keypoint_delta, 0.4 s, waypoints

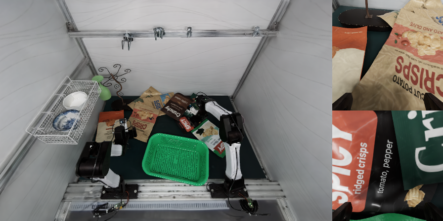R 231 849 591, -12 99 12, 77 1 64, 88. L -271 816 510, -6 47 88, 100 -4 8, 88. Camera 885, 0 77 64, 100 0 0

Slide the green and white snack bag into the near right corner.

R513505484499499505500498505
